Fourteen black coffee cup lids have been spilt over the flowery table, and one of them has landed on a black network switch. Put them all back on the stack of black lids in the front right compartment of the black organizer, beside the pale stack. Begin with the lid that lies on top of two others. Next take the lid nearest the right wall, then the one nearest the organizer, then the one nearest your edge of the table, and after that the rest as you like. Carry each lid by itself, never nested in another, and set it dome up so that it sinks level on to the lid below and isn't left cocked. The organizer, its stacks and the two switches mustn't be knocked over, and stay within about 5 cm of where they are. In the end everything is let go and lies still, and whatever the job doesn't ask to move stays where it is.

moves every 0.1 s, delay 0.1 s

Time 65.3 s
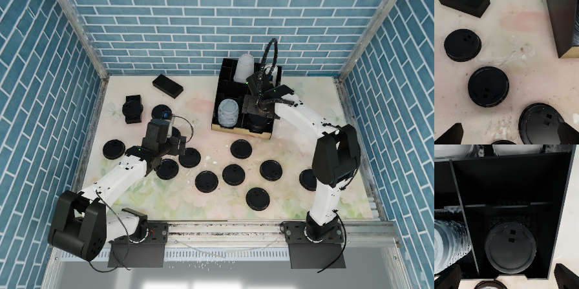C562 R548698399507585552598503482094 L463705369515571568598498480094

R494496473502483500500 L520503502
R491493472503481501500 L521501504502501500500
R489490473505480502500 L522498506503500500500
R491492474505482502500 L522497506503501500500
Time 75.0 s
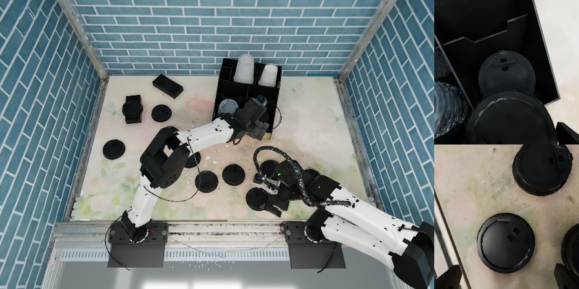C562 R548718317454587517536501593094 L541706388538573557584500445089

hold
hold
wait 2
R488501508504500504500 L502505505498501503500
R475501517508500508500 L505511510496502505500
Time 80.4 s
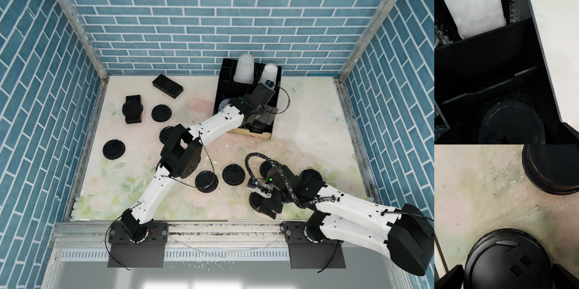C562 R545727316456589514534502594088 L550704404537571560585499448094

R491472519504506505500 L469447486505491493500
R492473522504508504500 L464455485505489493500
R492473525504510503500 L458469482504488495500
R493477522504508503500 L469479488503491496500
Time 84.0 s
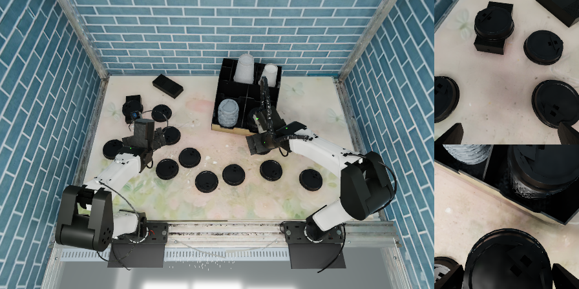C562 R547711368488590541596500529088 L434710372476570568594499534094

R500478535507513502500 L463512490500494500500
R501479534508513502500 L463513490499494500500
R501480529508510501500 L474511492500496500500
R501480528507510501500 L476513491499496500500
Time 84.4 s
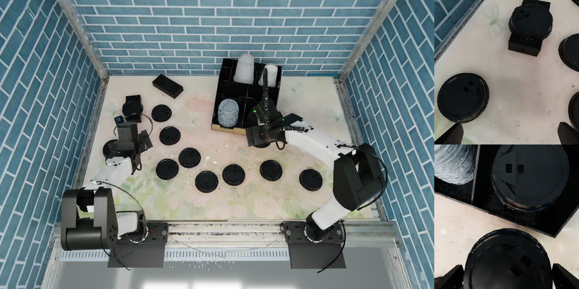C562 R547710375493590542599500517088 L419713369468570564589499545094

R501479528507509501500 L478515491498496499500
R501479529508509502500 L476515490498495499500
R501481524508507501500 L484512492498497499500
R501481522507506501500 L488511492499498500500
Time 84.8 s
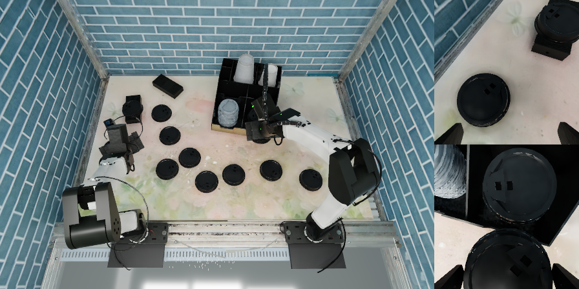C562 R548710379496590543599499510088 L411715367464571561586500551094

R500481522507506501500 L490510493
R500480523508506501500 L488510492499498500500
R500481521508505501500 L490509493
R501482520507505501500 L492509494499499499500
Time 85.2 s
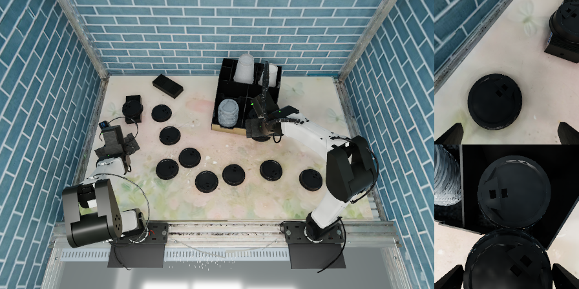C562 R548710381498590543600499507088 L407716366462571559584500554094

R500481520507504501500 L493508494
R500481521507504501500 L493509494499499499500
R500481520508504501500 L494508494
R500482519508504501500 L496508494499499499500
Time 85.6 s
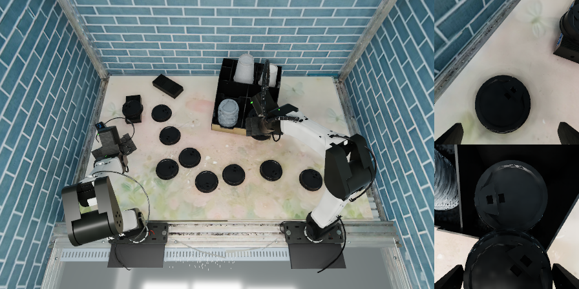C562 R548710382499591542600499504088 L405717365461571558583500556094

R500482517508503501500 L498507495
R500482517508502501500 L500506496
R499481517508502501500 L501506496
R499481517508502502500 L501506496
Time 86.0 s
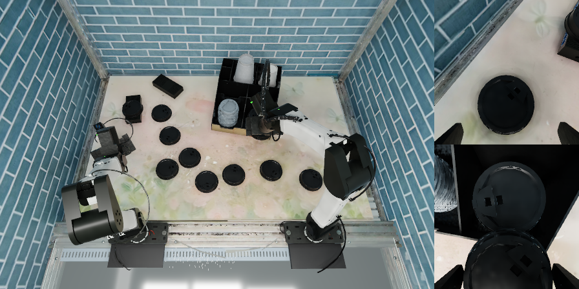C562 R549709383500590543600498503088 L404718365461571558583500556094

R499484515507502502500 L501506496
R499489510505501501500 L501506496
R499493506503500501500 L501504497
R498495504
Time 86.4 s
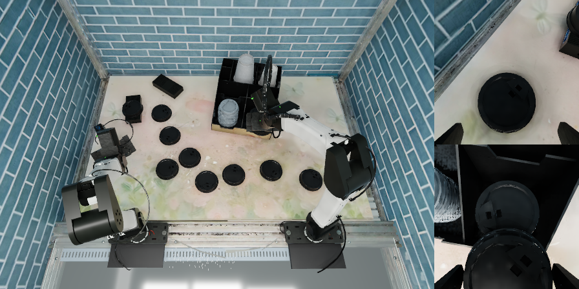C562 R549706386500588547600499501088 L404719364461572557582500557094

R498497502
R499498501
hold
hold
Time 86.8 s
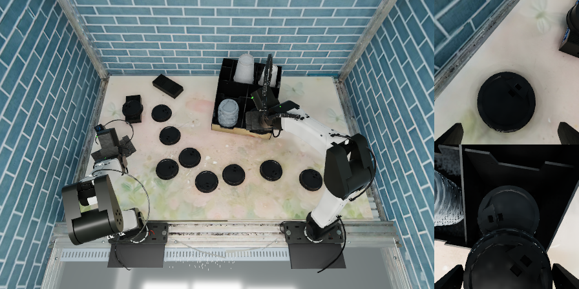C562 R549706387500588548600500501088 L404719364461572558583499556094

hold
R499501508 L493496513503502502500
R499502517499497500500 L486492526507504503500
R498504521499497499500 L484490532509505504500
R497508528499497500500 L484494532508504503500
R496510532500498501500 L485498528507502503500
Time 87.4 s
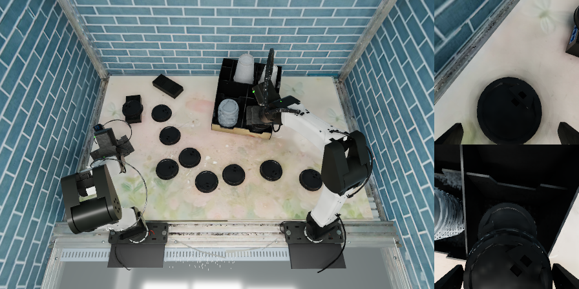C562 R549704394500586550600499501088 L400722368462571560584499554094

R496508529 L488502521505501502500
R497513521500499501500 L493508513502500501500
R496518513 L497511508501500500500
R497522504497499500500 L499512504500500500500
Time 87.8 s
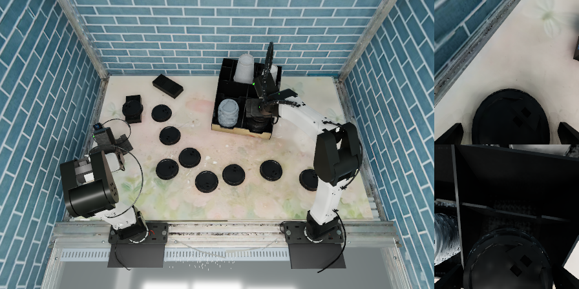C562 R549706402500586552600500500088 L398727370462571559584500554094

R498523499495499500500 L500513501499500499500
R498516497496499500500 L500507500
R498512497497499501500 L500503501
R498510497497499501500
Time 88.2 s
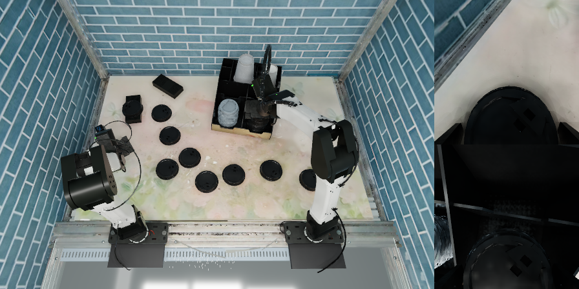C562 R549709403501586550600499500088 L398730370463572558584500554094

R498510497497499501500
R498511496497499500500
R498511496497499500500
R498510497497499500514 L500500501500500500495
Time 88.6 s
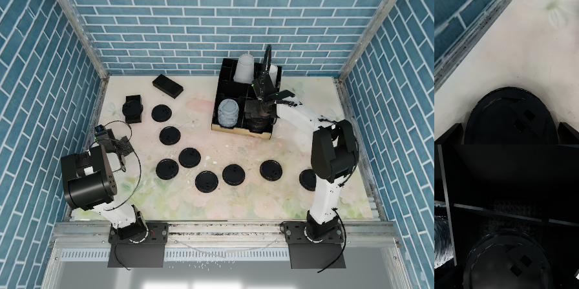C562 R549710403500587550600500500088 L398730371463572558584500554094

R499508497498499500506 L500500501500500500495
R499505497 L500500501500500500495
R500503497 L500500501500500500495
R500502498 L500500501500500500495
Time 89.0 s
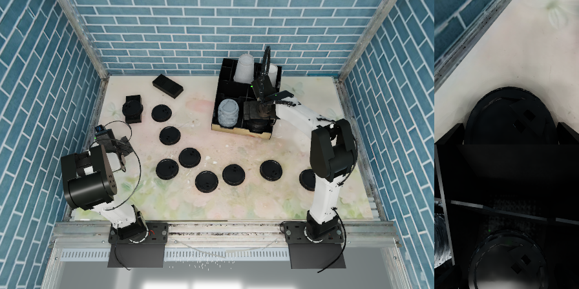C562 R549711403500587549600500501094 L398730371463572558584500554090

R500501498 L500500501500500500495
R500493500 L500484502501500501508
R500487501 L500470502503500501500
R500484502 L500465503503500501500
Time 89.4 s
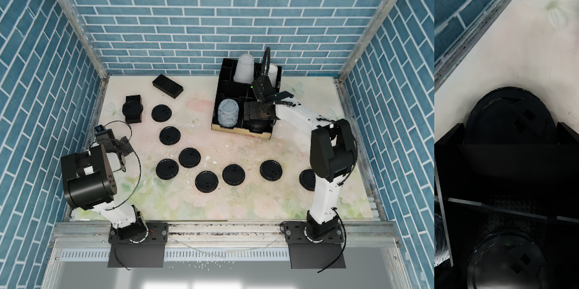C562 R549712402500588548600500501094 L398730370463572558584500554090

R500468502502500501500 L509459505504503501500
R500455502504500502500 L519462503501505501500
R506451491505500502500 L533471500499508500500
R513448482507500503500 L543477501499510499500
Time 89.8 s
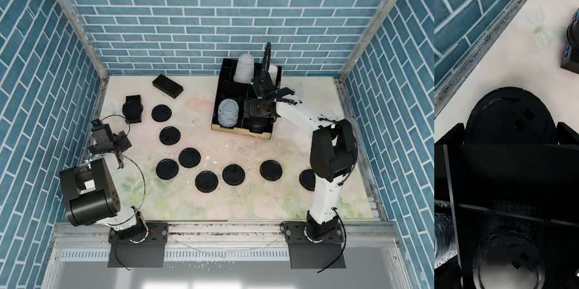C562 R549706403499587549600500501094 L402718372465569563587499550090

R517448476507501503500 L542484500498509500500
R522465470505501502500 L541488499498507500500
R525484467 L541489499499506500500
R526499465500501500500 L539488500500506500500
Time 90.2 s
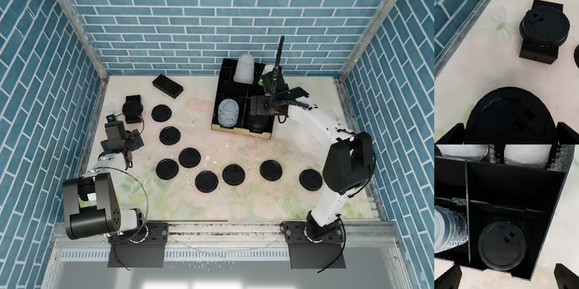C562 R553695396498584554600503501094 L415715373473570566592499540090

R525502467501502500500 L538488500500506501500
R523500470503501501500 L537489501500506501500
R522499471504501501500 L538488502501506501500
R523500471504501501500 L538489503501505501500
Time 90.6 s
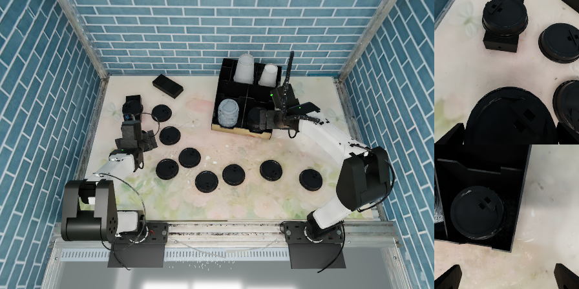C562 R563701381500587550600501499094 L431715373482572567596499527090

R522501472503501501500 L538490503500505501500
R522503471 L538492503499505501500
R522504471502501500500 L537493503499505501500
R523505470502502500500 L537494502499505501500
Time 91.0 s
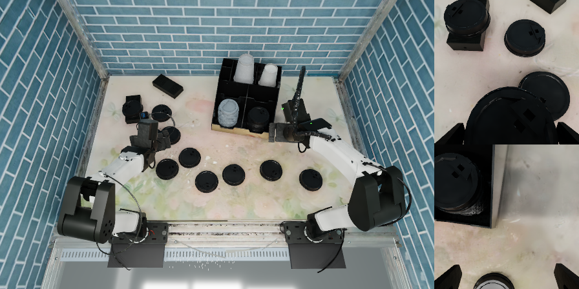C562 R569704372501587549600501497094 L444713374488572568598499519090

R524506470502503500500 L537493501500505502500
R516501481502502501500 L524492501500503502500
R516502481 L525492502501503502500
R517504478502501501500 L529491502500504501500
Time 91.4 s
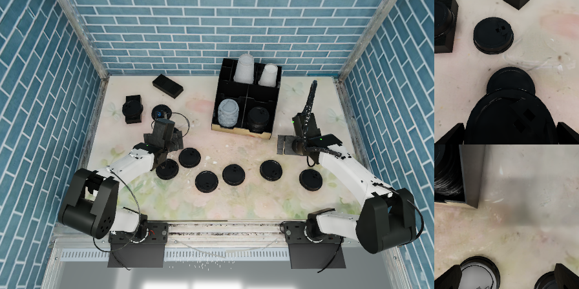C562 R576707362502587549600500494094 L456713375494572569600499510090

R521509470 L536491503500505501500
R522508469502501500500 L541490503501507501500
R522508469 L540490503501506502500
R522510469 L538491502501506502500
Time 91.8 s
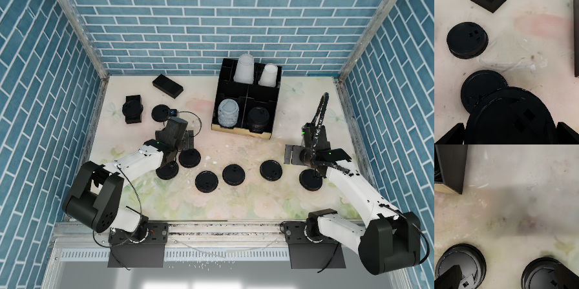C562 R583711353503586550600501492094 L468711376501572569600499500090

R522511467500500499500 L539491503500506502500
R521512466 L539491503501506501500
R519513466 L538491503501506502500
R517514468497498500500 L539491502501507502500
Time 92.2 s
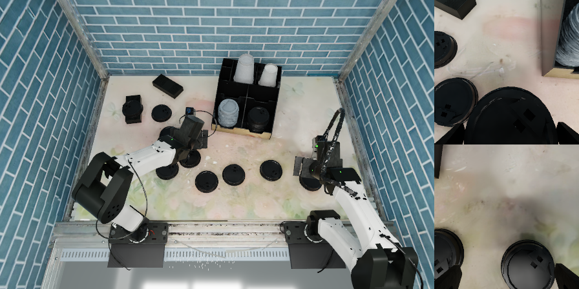C562 R592714343506585552599501488094 L482710377507572569600499490090

R513515469495497500500 L539491502500507502500
R510515472495497500500 L539491502500507502500
R504511480495496501500 L540491502500508502500
R499507487496496501500 L541492502500508502500
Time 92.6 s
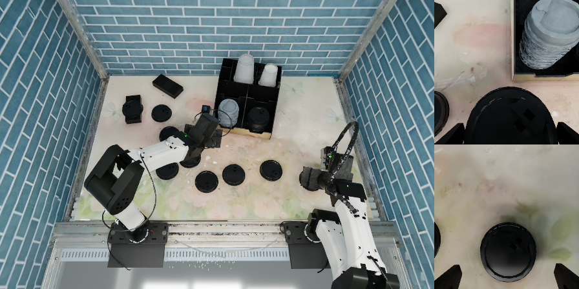C562 R598718335508585551599499486094 L496708378514572568598499481090

R495502494498496501500 L540493502500508502500
R496501496499497501500 L541493502500509502500
R497501497 L542493502500510502500
R497501497 L542493502500511502500
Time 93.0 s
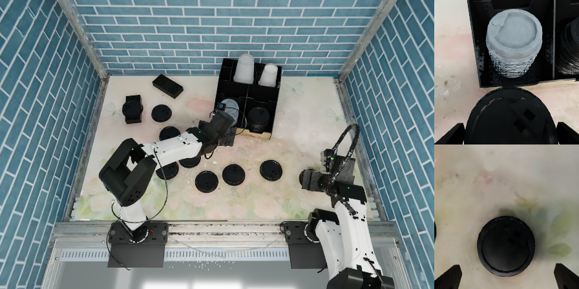C562 R598718334506586550599499488094 L509707380520572567596499473090

R498501497 L544493502499511502500
R499501498 L545493502499512502500
L544493502499511502500
L540495502499511502500
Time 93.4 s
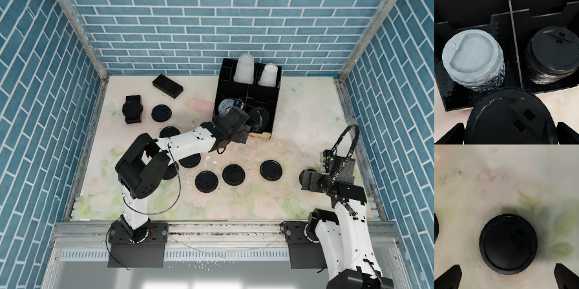C562 R597719333505587550599500490094 L523705383526571565593499463090

L533496501499510502500
L527497501499509502500
L519497498499507502500
L516497499499506502500
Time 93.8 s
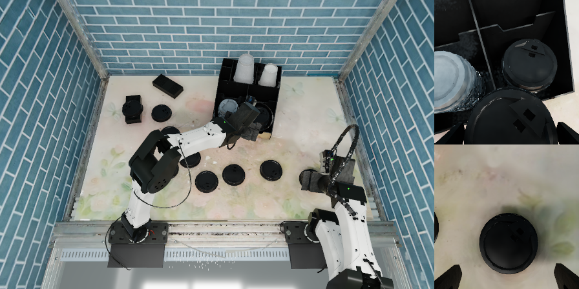C562 R597719333505587550599500490094 L534704386532571563590499456090

L515497500499505502500
L514496502499505502500
L513497501499505502500
L511497501499505502500
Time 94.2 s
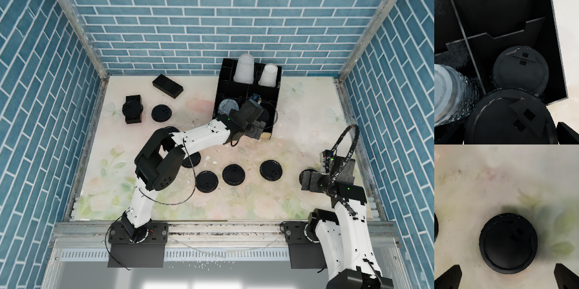C562 R597719333505587550599500490094 L537704388533572561588499453090

L510497501500504502500
L509497502500504502500
L508497502500504501500
L506497500499503501500
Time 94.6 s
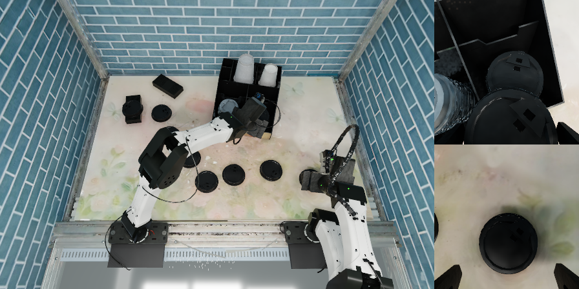C562 R597719333505587550599500490094 L540704389535572560587500450090

L504497498
L503497497
L502496498
L502496498
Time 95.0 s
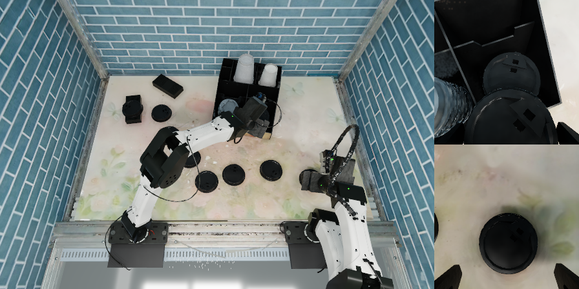C562 R597719333505587550599500490094 L541704389536572559586499449090

L502497499
hold
hold
hold
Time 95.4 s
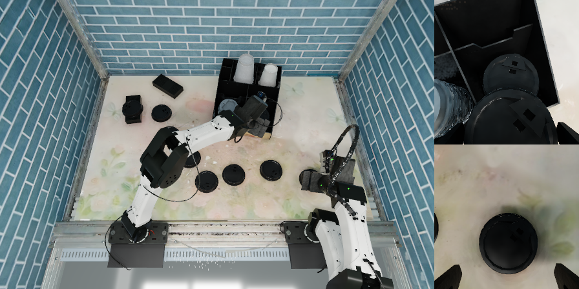C562 R597719333505587550599500490094 L541703389536573559586500448090

hold
hold
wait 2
R502499515505500499500 L503505505499500502500
R505499530510499498500 L505511509496501505500
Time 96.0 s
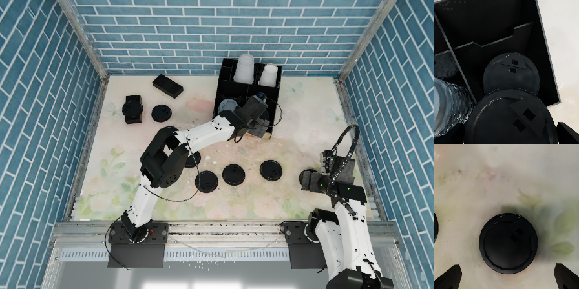C562 R597719333505586550599500490094 L541704389535573559586500448090

R506498536512499497500 L505513510495501505500
R504506526508499498500 L509510516497501503500
R501513515504499499500 L513505522500500500500
R500517507501499500500 L515499527502499498500
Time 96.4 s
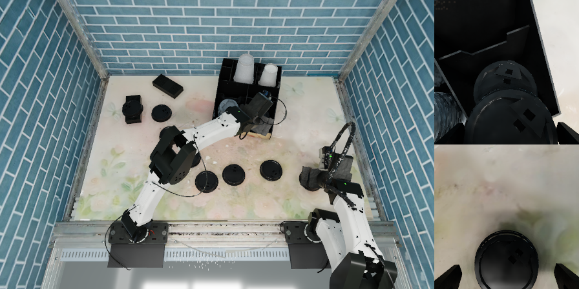C562 R599723339506584554599500490094 L547706394535575557584501446090

R499517502499500500500 L511501527503498497500
R499514501500500500500 L508505524503498497500
R499512499499499500500 L501511514501499499500
R498511497498499500500 L497515507499499501500
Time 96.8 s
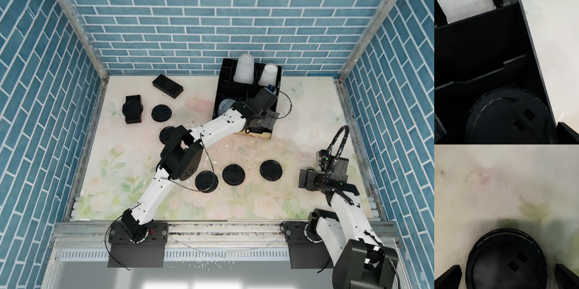C562 R598730338505586550599500490094 L552707400537572559585500447090

R499506499 L496509504
R499502501 L496505504
L496504504
L496503504
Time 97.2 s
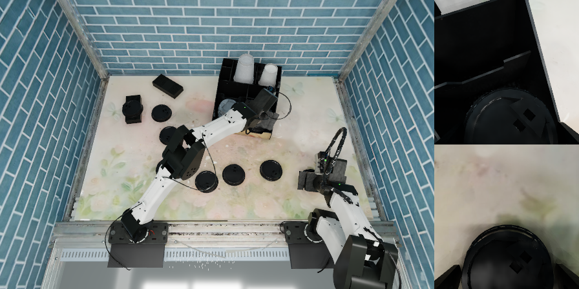C562 R598731337505587549599500490094 L552709400536573558585500447090

L496503504
L496503504
R499500500500500500495 L496503503500499500514
R499500500500500500495 L497503503500499500505
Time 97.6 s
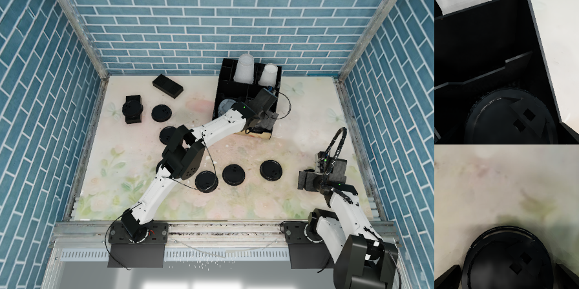C562 R598731338505587549599500490093 L551709401536573558585500448090

R499500500500500500495 L499503501
R500500500500500500495 L500503500
R500500500500500500495 L500503499
R500500500500500500508 L500503499
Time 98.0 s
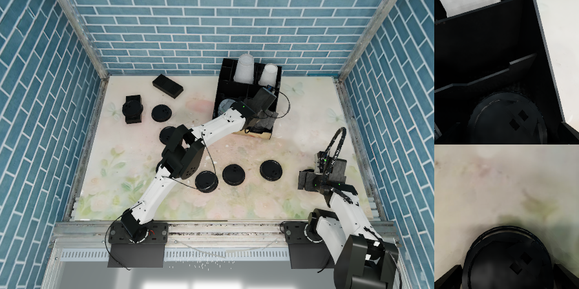C562 R598731338505587549600500490090 L551709402536572559585500448094

R501489501502500499500 L500496500
R501477502503500499500 L501489501
R498469504 L503479501501501499500
R496462507501501500500 L504469502
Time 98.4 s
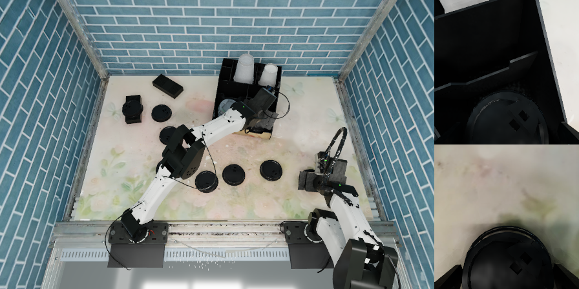C562 R598729338505586550600500491090 L551709402536573559585500448094

R492470507499502500500 L501458499504502496500
R492480504496504501500 L497450496505502495500
R492487502494505501500 L493446492506503494500
R497490502495506500500 L493441494507502493500
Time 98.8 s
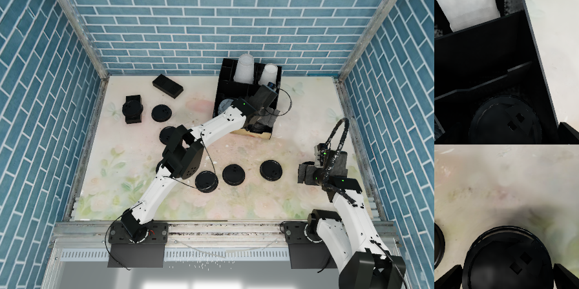C562 R594720341503586551600501493090 L551706401537573558585500447094

R497485507498509500500 L487433489509502491500
R496483511500511500500 L480434484509502491500
R496481512501511500500 L477445483507502493500
R494480516502512500500 L476453482507502493500
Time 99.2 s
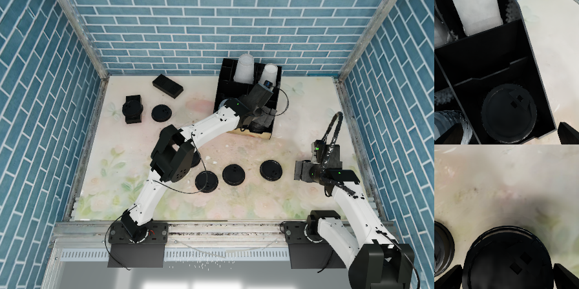C562 R590718343505588548599501489090 L545696396540570560584499445094

R491480518502512499500 L474463480506502494500
R486480522501510499500 L469477475504503496500
R484479523502508499500 L469479476504503496500
R483480524502507499500 L470479478505503495500
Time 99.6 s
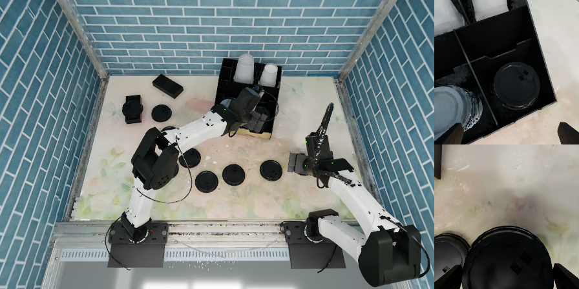C562 R585714348507588547599501485090 L536695389540570559583499444094

R482482523501506499500 L471480479506503495500
R482483524501506499500 L471481479506504495500
R482484524501506499500 L471483480506504495500
R482484523502506499500 L471485481505504495500
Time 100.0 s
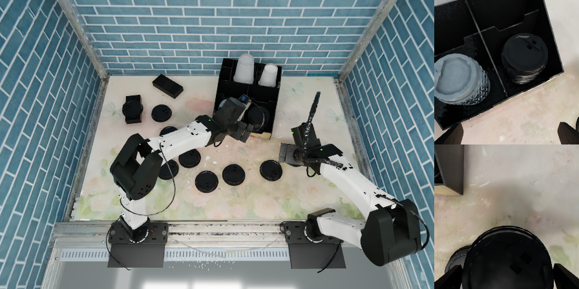C562 R577711356507588547599501483090 L523699380541571557582499442094

R482485523501507499500 L471487481505504496500
R483486523501508498500 L472489481505504496500
R483487524501508498500 L472491481505504496500
R483487523501508498500 L472493482505505496500
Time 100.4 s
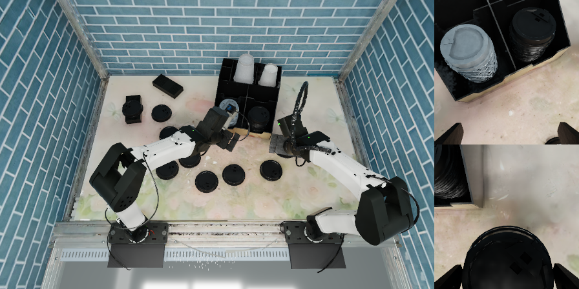C562 R569708363508588546598501481090 L513702374542571556580499441094

R484488523501508498500 L472494483505505497500
R484488523502508498500 L472495483505505497500
R484489523501508498500 L472496483505506497500
R483490522501507498500 L472498484505506497500
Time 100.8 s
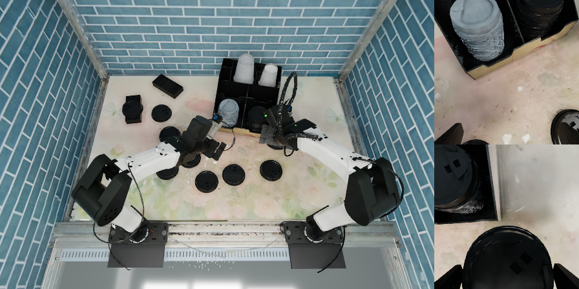C562 R561706371510588546597501476090 L500707366543572555579500438094

R483490523501507498500 L472500484505506497500
R484491522501507497500 L473501485504505497500
R484492522500507497500 L472503485504505498500
R492493514500506497500 L483497491504504498500
